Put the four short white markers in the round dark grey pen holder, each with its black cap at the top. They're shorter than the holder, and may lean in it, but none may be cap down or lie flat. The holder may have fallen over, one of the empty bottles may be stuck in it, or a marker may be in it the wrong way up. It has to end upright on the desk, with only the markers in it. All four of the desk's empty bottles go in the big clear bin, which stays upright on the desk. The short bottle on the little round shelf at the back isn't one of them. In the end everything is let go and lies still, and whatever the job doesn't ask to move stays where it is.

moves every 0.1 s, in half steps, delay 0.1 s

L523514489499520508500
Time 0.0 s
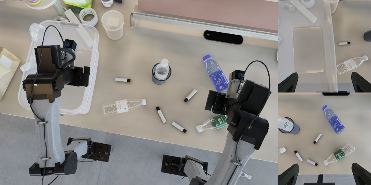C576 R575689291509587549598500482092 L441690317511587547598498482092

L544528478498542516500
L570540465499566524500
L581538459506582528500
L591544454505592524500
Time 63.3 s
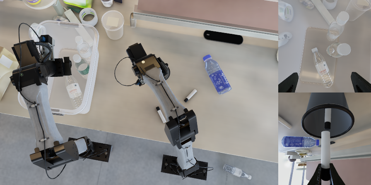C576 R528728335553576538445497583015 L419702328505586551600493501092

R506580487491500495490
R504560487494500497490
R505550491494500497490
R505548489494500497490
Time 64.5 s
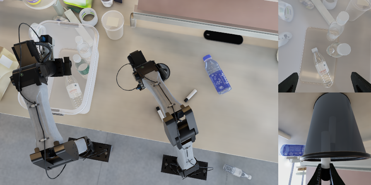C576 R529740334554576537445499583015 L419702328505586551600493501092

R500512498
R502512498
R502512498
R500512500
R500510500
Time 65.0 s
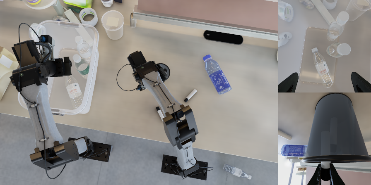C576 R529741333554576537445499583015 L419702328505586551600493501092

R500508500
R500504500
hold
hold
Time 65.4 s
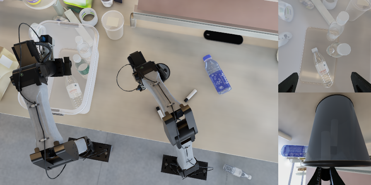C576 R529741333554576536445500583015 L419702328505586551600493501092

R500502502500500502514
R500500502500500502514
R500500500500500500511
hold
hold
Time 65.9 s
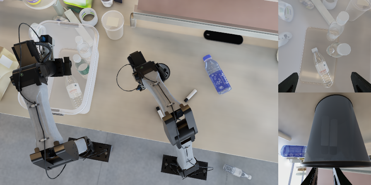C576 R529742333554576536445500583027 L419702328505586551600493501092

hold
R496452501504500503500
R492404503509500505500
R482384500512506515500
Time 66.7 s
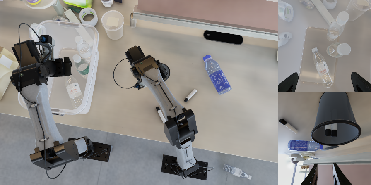C576 R527729330553579531450499586027 L419702328505586551600493501092

R470462439528578557500
R471480429525594555500
R470498423523604552500
R470508421520610546500
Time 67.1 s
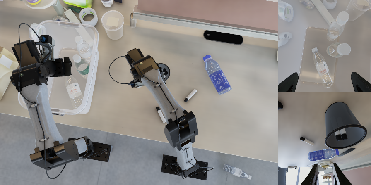C576 R525730320546587518485488598027 L419702328505586551600493501092

R471514417515614538500
R473524419510618529500
R476532420505620520500
R480538424499620510505
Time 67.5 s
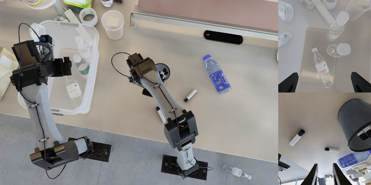C576 R523736309539592498539486591027 L419702328505586551600493501092

R484544425494620503505
R494558438493604493500
R504568449490590485500
R510576466494562487500
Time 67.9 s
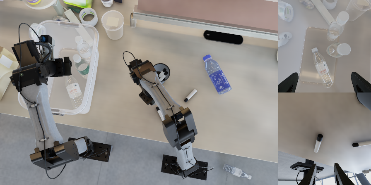C576 R521744297533591476578487561032 L419702328505586551600493501092

R510580481499540494500
R508564487500524498500
R510550487498516498500
R507528493498512500500
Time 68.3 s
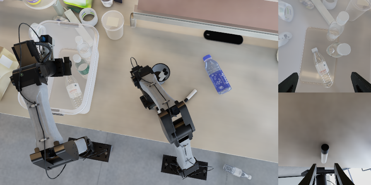C576 R523757293533589469587484547032 L419702328505586551600493501092

R506512497500510500500
R504502501500510502500
R504502501500508502500
R504502503500508502500
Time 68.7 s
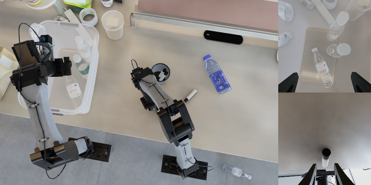C576 R523759292533589468587484546032 L419702328505586551600493501092

R504500503500508502500
R504500501500506502500
hold
hold
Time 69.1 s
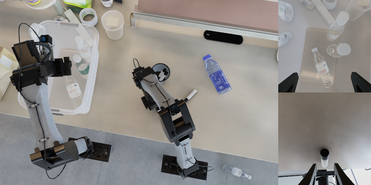C576 R524759293532589467589485543032 L419702328505586551600493501092

hold
hold
R502512500
R504526498
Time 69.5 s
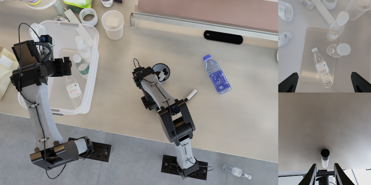C576 R523760293531589467589485543032 L419702328505586551600493501092

R507528495
R509526495
R508524497
R504524498
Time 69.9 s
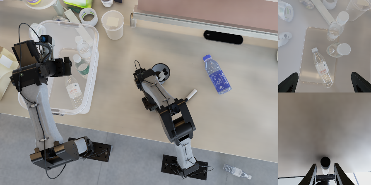C576 R524764292530590468590485542032 L419702328505586551600493501092

R504518498498498496469
R503514496498498496469
R504510498498496496487
R504510498498496496487
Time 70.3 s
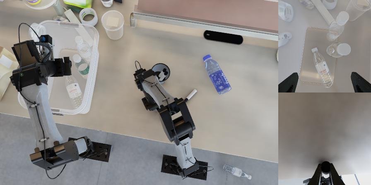C576 R524765292529590467590486541014 L419702328505586551600493501092

R504510498498496496487
R495462505502494500490
R483412512504492503490
R473374526509478521490
R462352547516466542490
R464344563523458568490
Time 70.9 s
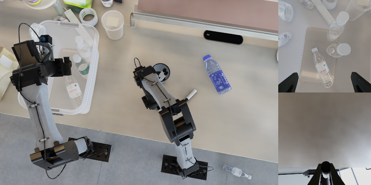C576 R523755293529589466589488545014 L419702328505586551600493501092

R467348575525456585490
R477358586534454592490
R475366588541450598490
R471372586550444594490
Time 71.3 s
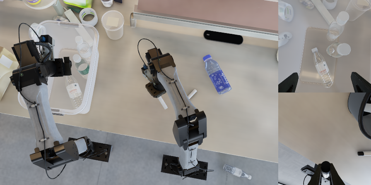C576 R521735306496598480581515557014 L419702328505586551600493501092

R471372586560442593490
R471382584568440588490
R473388584571440584490
R472412568568444574490
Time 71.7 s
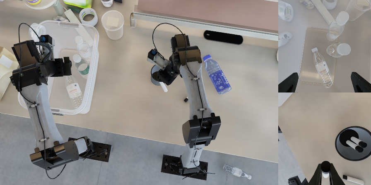C576 R521723321456590500557528577014 L419702328505586551600493501092

R473440558563448566490
R475476542549458552490
R480500529538466542490
R481528512524476527490
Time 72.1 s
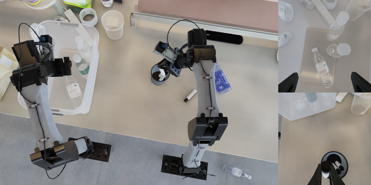C576 R520715333431571514533514593014 L419702328505586551600493501092

R484544504512484517490
R487532496505490509490
R491512495503492508490
R492498497505494505490
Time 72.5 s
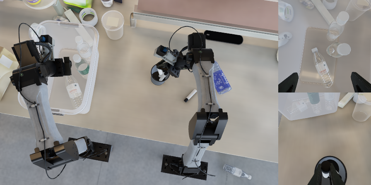C576 R519722334425565514526510596014 L419702328505586551600493501092

R492494499505494505490
R494494499503496506490
R494494499503496506490
R494496499
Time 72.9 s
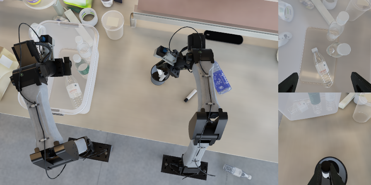C576 R518721334424564514525510596014 L419702328505586551600493501092

R496498499
hold
hold
hold
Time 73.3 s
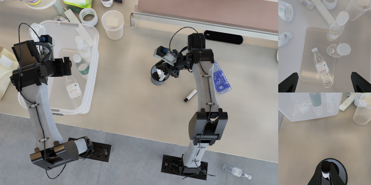C576 R518721334423562513524509597014 L419702328505586551600493501092

hold
R501504506499526496490
R502508512497552494490
R506494501489578495490
R510470499488596500490
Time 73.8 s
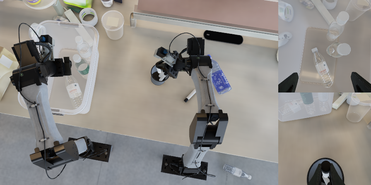C576 R519726337426562526536504593014 L419702328505586551600493501092

R510470501486608504490
R517486504483618506490
R526504511483624508490
R536510515487630508490
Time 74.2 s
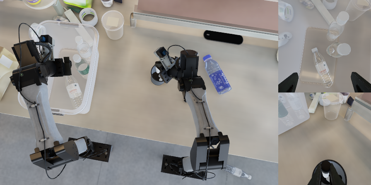C576 R518724337445561557574504567014 L419702328505586551600493501092

R545526518491622505490
R549540520494612503490
R546552516500582500490
R538568513502554498490
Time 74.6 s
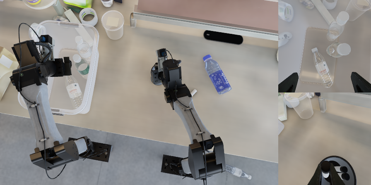C576 R520731339476564573597510523014 L419702328505586551600493501092

R531570504498534496490
R520554499498522496490
R510520501504514498490
R504502503510512499490
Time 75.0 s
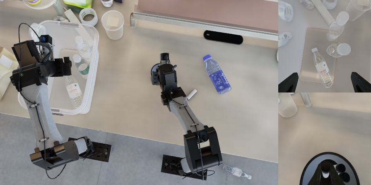C576 R524742339487565574599510509014 L419702328505586551600493501092

R502496504508510499490
R504498501504508498490
R502496502502508498490
R502494502504508498490
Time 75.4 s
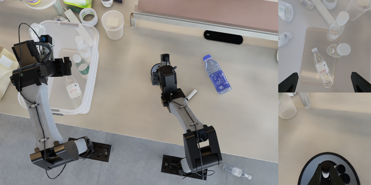C576 R524743340488564576599510508014 L419702328505586551600493501092

R502494502504508498490
R502496502504508498490
R502496502502506498490
R502496502
hold
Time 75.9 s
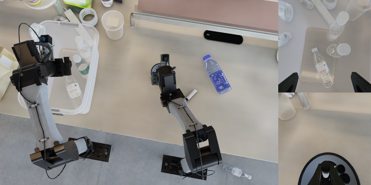C576 R524743340490563577599509506014 L419702328505586551600493501092

hold
hold
hold
hold
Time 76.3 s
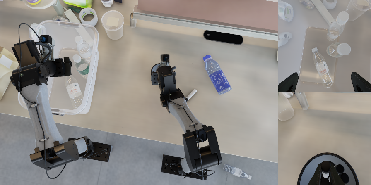C576 R524743340491563577600509504014 L419702328505586551600493501092

R498498500500500500514
R498498500500500500514
R498496500500500500511
R500496502
R500494502
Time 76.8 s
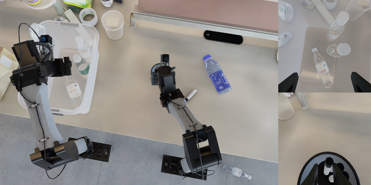C576 R524743339491563577600509504027 L419702328505586551600493501092

R501494504
R497442506506500503500
R495390511512500502500
R499366508517502506500
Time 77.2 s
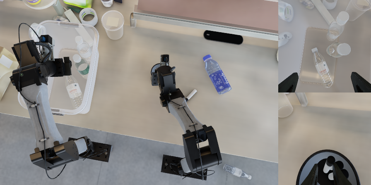C576 R525743338492566575600508504027 L419702328505586551600493501092

R501356504519504508500
R518396480509514507500
R532430464501524508500
R562478432491546507506
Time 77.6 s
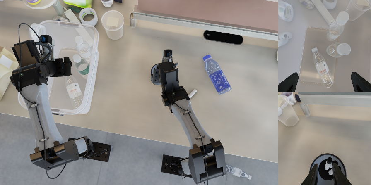C576 R526728336494565576600509501027 L419702328505586551600493501092

R585510406487564506506
R605538392488578504508
R616560384488588500506
R623570393495588495508
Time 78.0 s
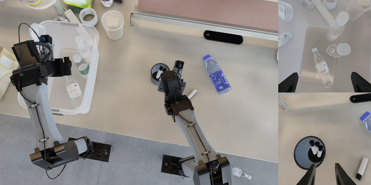C576 R538731321515573567595508471036 L419702328505586551600493501092

R624574401501588492505
R607578426505572489500
R590582446504558487500
R567580475505536489500
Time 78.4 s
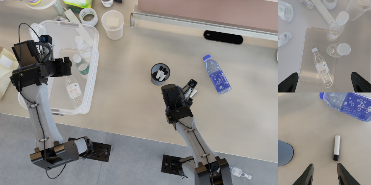C576 R553744306540574553578503437042 L419702328505586551600493501092

R551586487499520492500
R535572491497510494500
R527562488495506495500
R521540487495506495500
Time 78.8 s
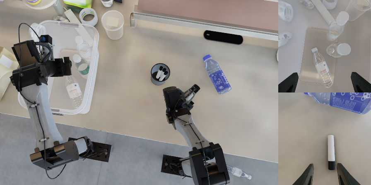C576 R557756307547572551571504430042 L419702328505586551600493501092

R520524483495504495500
R520512485497504494500
R520510485498504496500
R519510488498504496500
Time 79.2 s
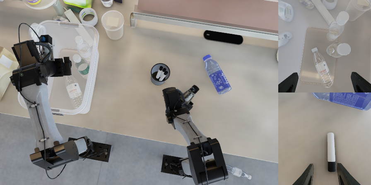C576 R558758307547572551571503430042 L419702328505586551600493501092

R519510488498504496500
R515506490
R509504493
R506500497
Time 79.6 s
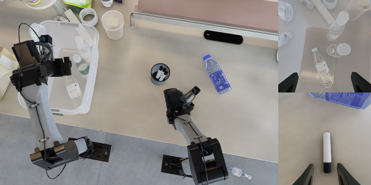C576 R560759305549572549570502428042 L419702328505586551600493501092

hold
hold
hold
hold
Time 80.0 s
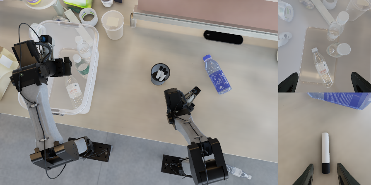C576 R560760305549572549570501428042 L419702328505586551600493501092

R500512500
R502526500
R504534498
R505536495494500499500
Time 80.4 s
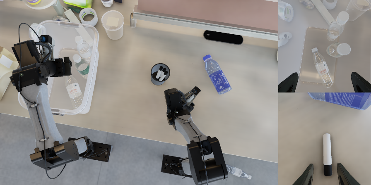C576 R560761306549571551570503428042 L419702328505586551600493501092

R504532498
R501530496
R499522494496498499460
R499514494496498501460
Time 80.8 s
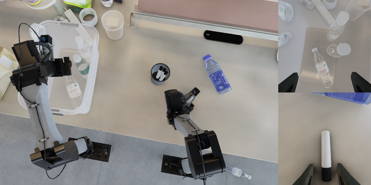C576 R561765306550571550570502428030 L419702328505586551600493501092

R497514494494498501483
R497512494494500501487
R497512494494500501487
R497512494494500503487
R487458506501500506490
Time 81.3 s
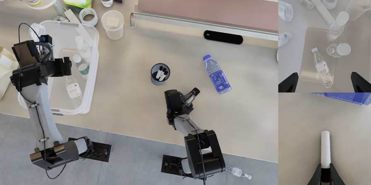C576 R561765306550570550570502428015 L419702328505586551600493501092

R476402515507500509490
R463360529513504523490
R453332555523510537490
R434342569518522558490
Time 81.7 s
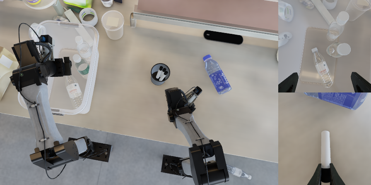C576 R561755303550575542568496427015 L419702328505586551600493501092

R422362569507530574490
R411380574501542587490
R407398573496548593490
R402410569492554596490
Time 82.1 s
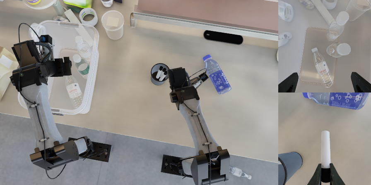C576 R551734311531590532555511417015 L419702328505586551600493501092

R398410566490558594490
R397414564486560593490
R399416559482562593490
R404426555479560589490
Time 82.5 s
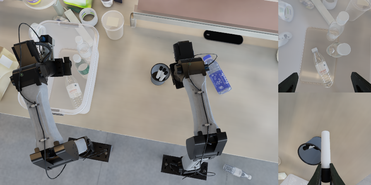C576 R539722321498599516522516404015 L419702328505586551600493501092

R406432550479558585490
R415446543479550575490
R424456534478542567490
R437490524479532555490
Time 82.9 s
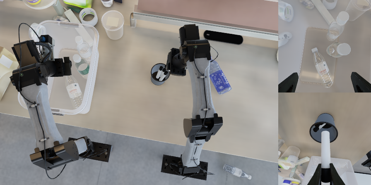C576 R528716329466593509489506401015 L419702328505586551600493501092

R446520521480524547490
R461536511484514532490
R474548501487508522490
R484530498492506513490
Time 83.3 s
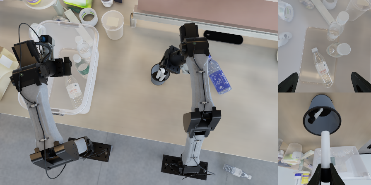C576 R522720332450586505479494403015 L419702328505586551600493501092

R489504495497504510490
R490484499501502510490
R492480499503502508490
R492478501503502508490
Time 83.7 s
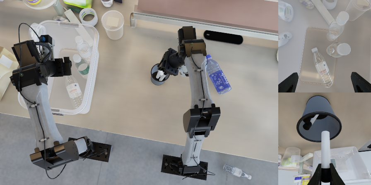C576 R521725332448586503478489403015 L419702328505586551600493501092

R492478499503502508490
R494480501503502506490
R496482501504502503490
R498484500
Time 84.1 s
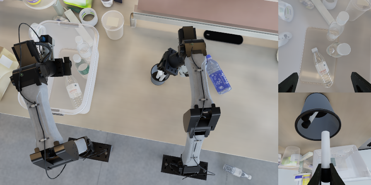C576 R520725331446584502477488403015 L419702328505586551600493501092

R498484500
R500486498
R500490498
R500496498
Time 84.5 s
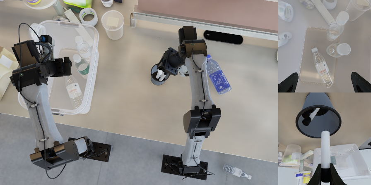C576 R520723332446584504477490403015 L419702328505586551600493501092

hold
hold
hold
hold
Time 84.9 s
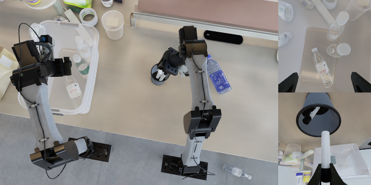C576 R520722332446584505477490403015 L419702328505586551600493501092

hold
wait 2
R490520501
R480542503
R482564500
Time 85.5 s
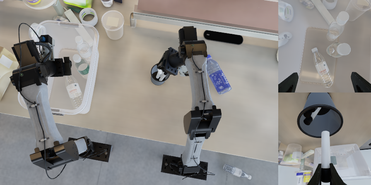C576 R520724333446584506476492403015 L419702328505586551600493501092

R485578496
R487580492494498499490
R489576491494498499490
R489556491
